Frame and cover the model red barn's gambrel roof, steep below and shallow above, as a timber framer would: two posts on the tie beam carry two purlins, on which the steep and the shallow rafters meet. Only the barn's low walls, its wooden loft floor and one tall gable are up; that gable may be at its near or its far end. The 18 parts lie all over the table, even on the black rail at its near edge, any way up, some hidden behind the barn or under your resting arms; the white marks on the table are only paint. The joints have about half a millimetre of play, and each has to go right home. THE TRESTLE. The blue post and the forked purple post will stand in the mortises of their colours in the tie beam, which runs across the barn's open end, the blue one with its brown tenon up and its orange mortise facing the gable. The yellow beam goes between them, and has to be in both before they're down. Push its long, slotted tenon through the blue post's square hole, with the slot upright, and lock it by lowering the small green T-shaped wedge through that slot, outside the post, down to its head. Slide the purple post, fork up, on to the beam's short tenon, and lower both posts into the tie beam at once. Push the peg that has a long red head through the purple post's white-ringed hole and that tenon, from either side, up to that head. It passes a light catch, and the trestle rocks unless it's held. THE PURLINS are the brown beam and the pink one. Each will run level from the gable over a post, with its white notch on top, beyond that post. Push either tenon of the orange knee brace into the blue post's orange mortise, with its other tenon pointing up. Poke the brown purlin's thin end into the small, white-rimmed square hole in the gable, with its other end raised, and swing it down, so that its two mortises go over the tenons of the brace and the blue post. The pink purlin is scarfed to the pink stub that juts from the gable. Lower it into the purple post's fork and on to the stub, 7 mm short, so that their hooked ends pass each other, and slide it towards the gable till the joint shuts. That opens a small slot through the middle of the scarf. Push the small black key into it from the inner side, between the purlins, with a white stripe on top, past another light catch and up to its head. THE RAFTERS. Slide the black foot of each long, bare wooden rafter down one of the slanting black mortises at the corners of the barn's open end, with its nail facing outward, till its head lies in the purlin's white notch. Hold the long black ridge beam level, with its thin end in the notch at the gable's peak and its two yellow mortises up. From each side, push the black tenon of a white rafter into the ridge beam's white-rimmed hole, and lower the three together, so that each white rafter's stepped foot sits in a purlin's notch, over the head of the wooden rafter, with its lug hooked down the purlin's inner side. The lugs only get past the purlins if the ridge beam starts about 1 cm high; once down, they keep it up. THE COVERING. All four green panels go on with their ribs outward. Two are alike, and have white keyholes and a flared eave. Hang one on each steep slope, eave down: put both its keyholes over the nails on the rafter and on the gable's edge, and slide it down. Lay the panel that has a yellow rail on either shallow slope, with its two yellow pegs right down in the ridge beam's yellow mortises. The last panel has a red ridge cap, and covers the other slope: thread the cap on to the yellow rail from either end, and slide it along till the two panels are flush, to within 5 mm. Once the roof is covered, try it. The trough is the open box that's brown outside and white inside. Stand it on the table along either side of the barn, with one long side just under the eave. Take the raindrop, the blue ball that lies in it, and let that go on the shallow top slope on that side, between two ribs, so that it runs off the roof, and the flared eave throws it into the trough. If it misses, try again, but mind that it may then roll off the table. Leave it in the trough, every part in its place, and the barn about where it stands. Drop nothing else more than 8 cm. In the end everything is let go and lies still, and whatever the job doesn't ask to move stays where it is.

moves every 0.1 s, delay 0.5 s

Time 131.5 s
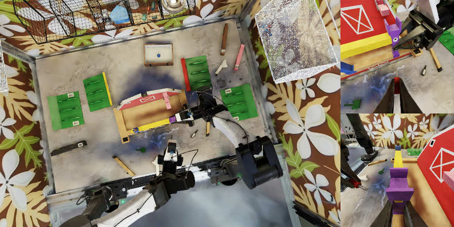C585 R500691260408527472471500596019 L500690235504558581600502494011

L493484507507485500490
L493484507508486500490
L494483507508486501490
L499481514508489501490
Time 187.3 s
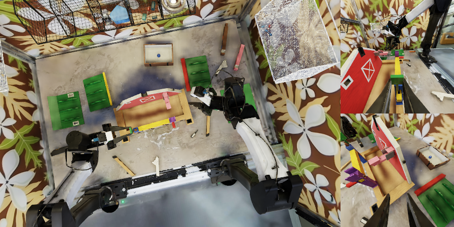C585 R520680282420557520531510595031 L459674247596503528528504404023

hold
hold
hold
L500502500499499499490
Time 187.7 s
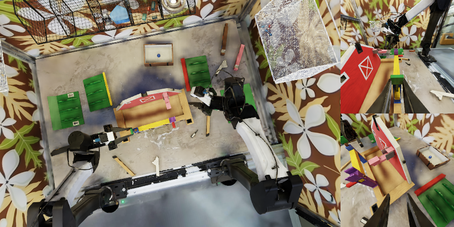C585 R520680282420557520531510595031 L459676246596503528528502404023

L500505500
L499507500
L499506501
L499505501
L499505501
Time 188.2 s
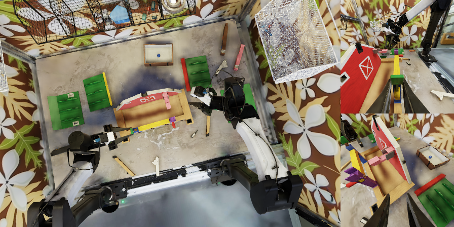C585 R520680282420557520531510595031 L459676247596503528528503404023

L499506501
L499506501
L499507501
L499507500
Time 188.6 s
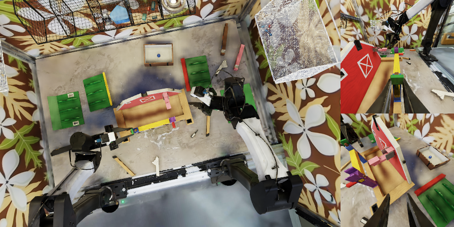C585 R520680282420557520531510595031 L459679246596503529529503404023

L499506500498499500490
L499505500496499500490
L499505500495499500490
L499505500495499500490
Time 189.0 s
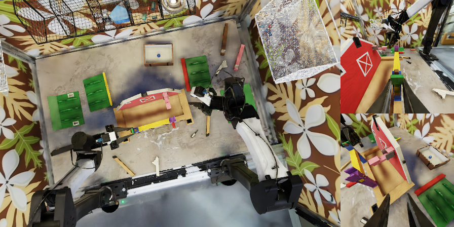C585 R520680282420557520531510595031 L459681247596503529529503404023

L499506500495499500490
L499505500495499500490
L499505500495499500490
L499505500495499499490
